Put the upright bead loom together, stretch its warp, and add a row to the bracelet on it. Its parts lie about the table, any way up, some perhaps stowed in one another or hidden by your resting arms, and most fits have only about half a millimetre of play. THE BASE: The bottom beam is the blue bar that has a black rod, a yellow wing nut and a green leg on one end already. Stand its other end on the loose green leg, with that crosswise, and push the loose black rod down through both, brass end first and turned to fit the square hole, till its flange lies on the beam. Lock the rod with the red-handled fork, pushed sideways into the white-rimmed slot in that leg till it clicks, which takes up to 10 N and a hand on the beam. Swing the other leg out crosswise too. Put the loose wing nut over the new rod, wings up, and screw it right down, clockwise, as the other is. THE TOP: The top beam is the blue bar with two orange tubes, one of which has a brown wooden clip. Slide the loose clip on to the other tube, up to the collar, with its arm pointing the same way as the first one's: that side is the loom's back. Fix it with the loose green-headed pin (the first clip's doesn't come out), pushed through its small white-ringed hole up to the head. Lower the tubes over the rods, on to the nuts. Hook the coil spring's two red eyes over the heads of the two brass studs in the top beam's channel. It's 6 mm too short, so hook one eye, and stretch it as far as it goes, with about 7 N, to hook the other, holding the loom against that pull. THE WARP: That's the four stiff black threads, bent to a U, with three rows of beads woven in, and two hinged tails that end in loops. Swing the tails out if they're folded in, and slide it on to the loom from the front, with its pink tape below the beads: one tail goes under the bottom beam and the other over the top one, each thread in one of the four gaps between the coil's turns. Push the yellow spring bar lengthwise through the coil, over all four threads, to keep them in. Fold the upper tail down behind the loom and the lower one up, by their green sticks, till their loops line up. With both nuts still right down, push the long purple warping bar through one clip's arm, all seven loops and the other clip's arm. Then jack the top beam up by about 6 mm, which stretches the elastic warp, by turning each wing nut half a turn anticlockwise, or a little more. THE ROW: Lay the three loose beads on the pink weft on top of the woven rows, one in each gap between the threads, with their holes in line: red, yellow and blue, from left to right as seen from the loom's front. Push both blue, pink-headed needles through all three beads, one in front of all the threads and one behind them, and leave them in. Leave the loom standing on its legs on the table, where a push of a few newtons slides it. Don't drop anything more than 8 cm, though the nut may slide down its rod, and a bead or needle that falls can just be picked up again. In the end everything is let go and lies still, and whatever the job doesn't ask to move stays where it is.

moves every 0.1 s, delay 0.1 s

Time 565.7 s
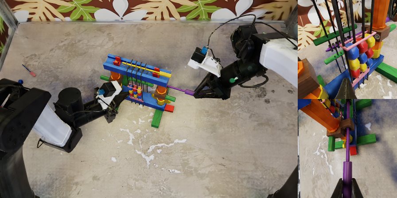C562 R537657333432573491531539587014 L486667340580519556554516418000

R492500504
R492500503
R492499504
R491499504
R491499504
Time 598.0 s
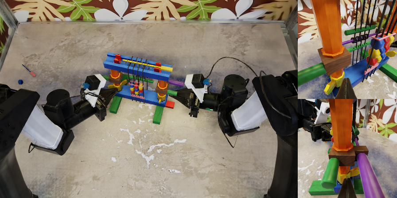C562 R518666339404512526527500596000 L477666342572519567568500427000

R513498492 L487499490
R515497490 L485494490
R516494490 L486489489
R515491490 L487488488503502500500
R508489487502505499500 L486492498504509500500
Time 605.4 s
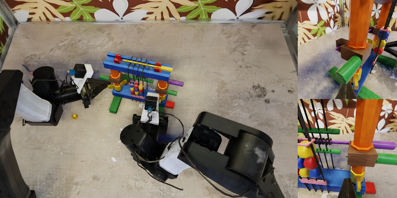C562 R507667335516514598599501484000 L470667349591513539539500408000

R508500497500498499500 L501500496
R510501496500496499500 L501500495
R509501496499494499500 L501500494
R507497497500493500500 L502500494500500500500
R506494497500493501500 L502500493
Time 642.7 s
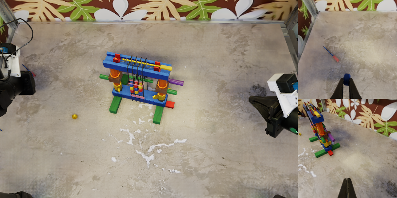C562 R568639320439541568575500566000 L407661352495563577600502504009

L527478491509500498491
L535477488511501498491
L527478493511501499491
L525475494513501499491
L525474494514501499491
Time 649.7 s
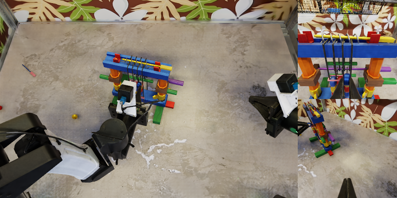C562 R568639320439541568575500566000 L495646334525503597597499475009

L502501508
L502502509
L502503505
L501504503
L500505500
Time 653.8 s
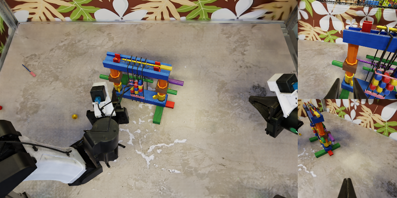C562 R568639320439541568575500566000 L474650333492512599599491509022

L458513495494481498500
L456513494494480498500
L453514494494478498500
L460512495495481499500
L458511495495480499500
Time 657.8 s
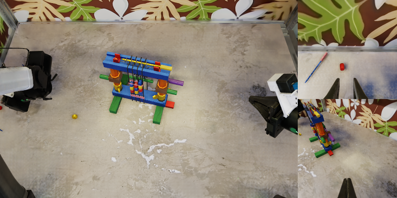C562 R568639320439541568575500566000 L384671335415552504502495600022

L498504490494499502500
L498504490494499502500
L498504491494499502500
L499504491494499502500
L499503493496500502500
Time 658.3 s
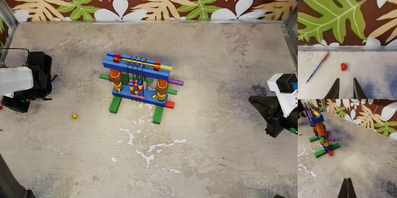C562 R568639320439541568575500566000 L384672334415552503501497600022

L498500496498500502500
L498498498
L499498498
L499499498
hold
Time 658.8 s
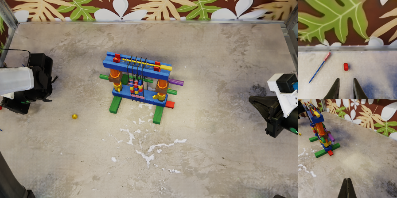C562 R568639320439541568575500566000 L384673333414551501501500600022

hold
hold
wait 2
L498501501500499500500
L496503501500498500500
L496504501
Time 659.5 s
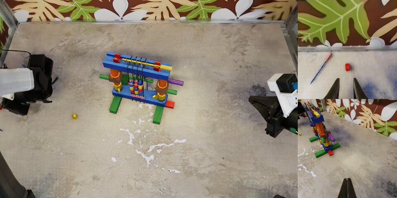C562 R568639320439541568575500566000 L384673332414550500501500600022

L495506503501497500500
L495507504501497500500
L495505506502497500500
L494504506502497500500
L494504506503496500500
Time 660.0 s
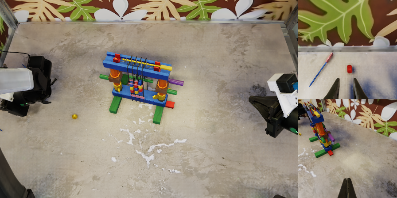C562 R568639320439541568575500566000 L382675332414551497498502600022

L495504506503497500500
L495505505502497500500
L495506504502497500500
L495505505502497500500
L494505505502497500500
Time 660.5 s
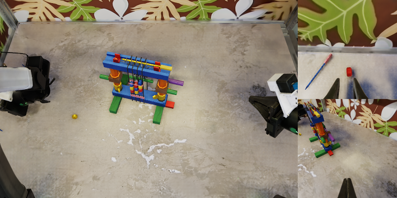C562 R568639320439541568575500566000 L380677332414551495495502600022

L494505506503498500500
L495504505503498500500
L495506505
L495507505
L496507504
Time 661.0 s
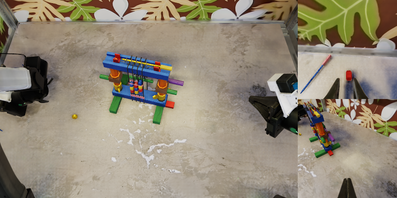C562 R568639320439541568575500566000 L378679332414550494493500600022

L495508504
L495508503
L495509502
L497507502
L499506501
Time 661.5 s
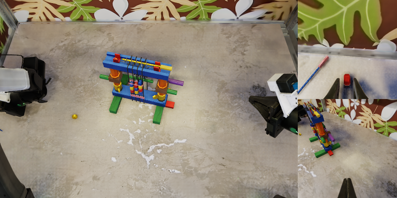C562 R568639320439541568575500566000 L376680333414550494492499600022

L500506500
L500505500
L501505500
L501505499
L500503500
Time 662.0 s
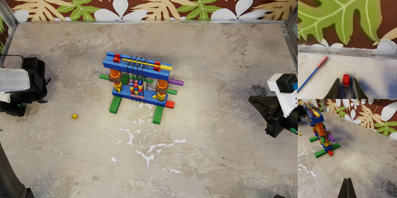C562 R568639320439541568575500566000 L376681333414550494492499600022

hold
hold
hold
L500500501500500500478
L500500501500500500478
L500500501500500500491
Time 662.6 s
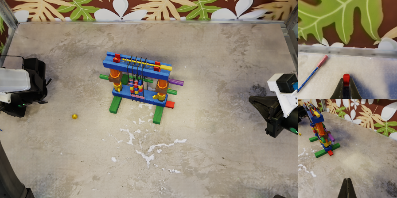C562 R568639320439541568575500566000 L376682333414550493492500600009

L500500501500500500492
L500500501500500500492
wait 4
L511480502501504500492
L521460503502507501492
L534447506504514502492
L544440510506520504492
L545450510506522505492
L541462510505521506492
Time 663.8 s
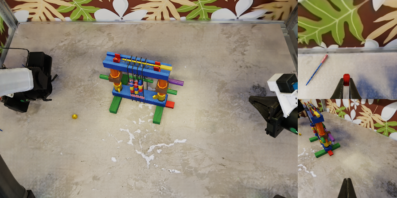C562 R568639320439541568575500566000 L386669336413549508507496600009

L529473508504516505492
L529474509505516505492
L533472510508518505492
L527474508508515505492
L531473509509517505492
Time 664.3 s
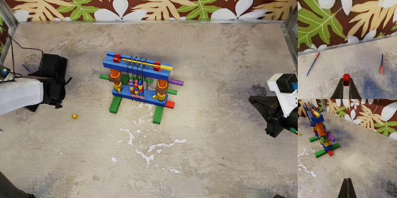C562 R568639320439541568575500566000 L400662338416545530531496595009

L533471511510518505492
L538471509511522506492
L543469510512524505492
L542468509513524505492
L542468509513524504492
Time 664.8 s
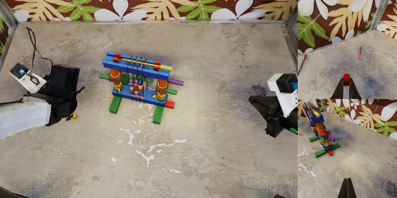C562 R568639320439541568575500566000 L413657340424538553555494583009

L543470508513525503492
L545471508513526502492
L546472507513527501492
L547472507513528501492
L548472506513528501492
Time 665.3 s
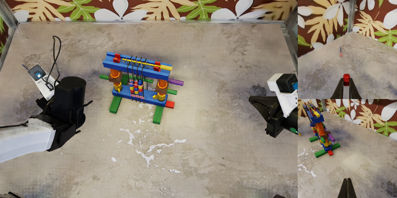C562 R568639320439541568575500566000 L428653341441529576578494563009

L549472505514529501492
L550473504514529500492
L551473503514529500492
L552474502514529499492
L554476501514530500492
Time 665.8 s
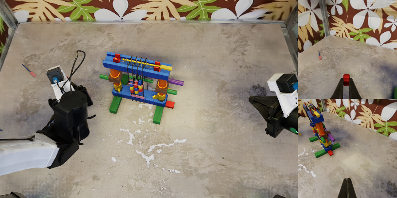C562 R568639320439541568575500566000 L443650341467521592594495535009

L555481497512530500492
L557484493512529501492
L546482492511523499492
L544483487511521498492
L543482482510519498492
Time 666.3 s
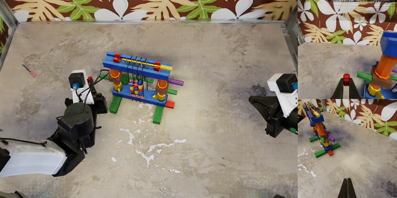C562 R568639320439541568575500566000 L460649340494515599600498506009

L546485478510520498492
L546486475509519498492
L543486474509517498492
L539485475508515497492
L527484482507511496492
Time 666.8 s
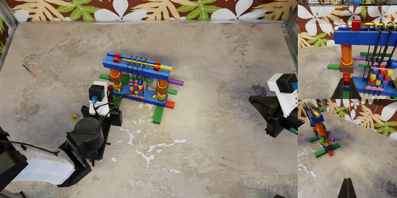C562 R568639320439541568575500566000 L476649333514510598599501485009

L522485490506507496492
L521486495506505495492
L524487497506505495492
L520484499506505494492
L513480503506503494492
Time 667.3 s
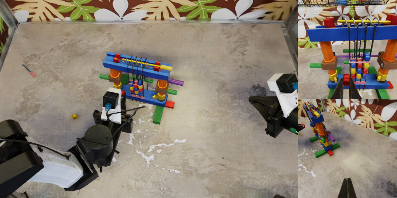C562 R568639320439541568575500566000 L485651330521510597598504478009

L509480505506503493492
L509481507505503494492
L508484507505503494492
L507484508504503495492
L507486508504503495492
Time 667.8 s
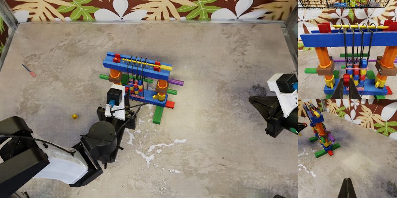C562 R568639320439541568575500566000 L487649332521508598598503479009

L508486505504504495492
L507488502504504496492
L507488499504505496492
L507486499504504496492
L507485499504504495492
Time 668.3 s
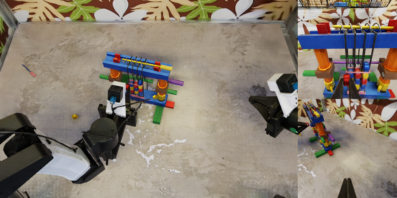C562 R568639320439541568575500566000 L487650334520508598598503479009

L506485499504504495492
L506486499504504495492
L504487499503503496492
L502489500503501497492
L500491500502500498492
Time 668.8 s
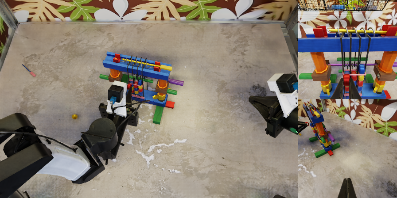C562 R568639320439541568575500566000 L489648334524505597597501476009

L499493500
L499495500
L499498500
hold
hold
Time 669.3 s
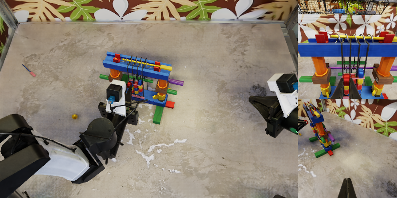C562 R568639320439541568575500566000 L489646334524503597597499476009

hold
L500501502
L500501503
L500502504
L501504504
L502505504
L502507504
L502508503
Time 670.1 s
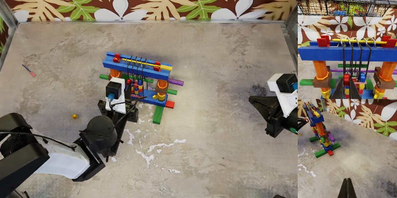C562 R568639320439541568575500566000 L488644336523502597597498477009

L502510501
L502510500498501502492
L503510500498501502492
L503510500498501502492
L502509500
L502506500
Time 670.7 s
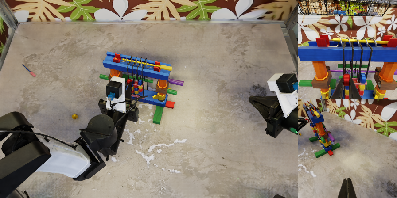C562 R568639320439541568575500566000 L489645336523502597597499477009

L501503500
hold
hold
hold
hold
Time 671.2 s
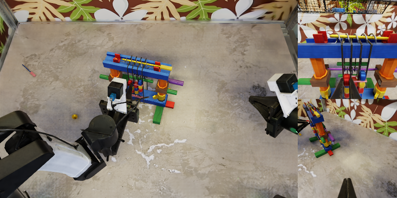C562 R568639320439541568575500566000 L489646336524503597597500476009

hold
L501500503
L501500506
L502500508
L501501509
L501502506
L500503503
L500503501
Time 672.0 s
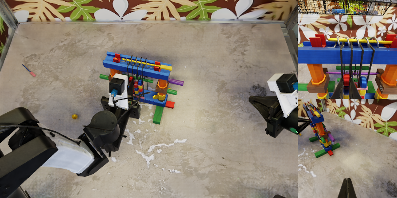C562 R568639320439541568575500566000 L490646339523502597597499477009

L500503500
L500503500
L500503501
L500503500
L500503500
L500500500500500500492
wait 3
L500501500
L500502500
L500503500
L500504500
L500504500
L500503500
L500502500500500500514
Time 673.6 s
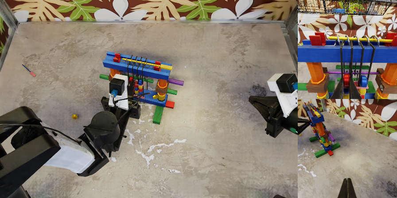C562 R568639320439541568575500566000 L490646339524502597597499476009

L500502499500500500507
L500502499500500500505
hold
hold
hold
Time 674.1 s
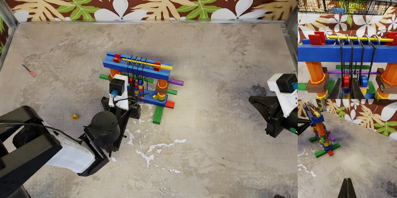C562 R568639320439541568575500566000 L490647339524502597597499476017

hold
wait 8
L498501494
L497501487
L496501482
L496499479
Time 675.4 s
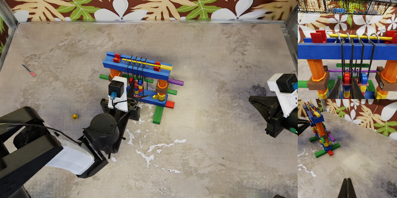C562 R568639320439541568575500566000 L489648337524503597597499476016

L488480485499504501506
L479462489498508501506
L476452500496513503500
L479461508492518508500
L486490508486522515500
